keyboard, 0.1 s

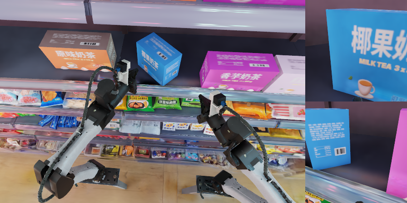R 195 570 342, -36 3 93, 93 -1 36, 0. L -66 565 470, 51 0 86, 86 -4 -51, 0. Camera 894, 1 87 49, 100 -1 0

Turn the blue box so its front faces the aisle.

L> a2 f1 w12
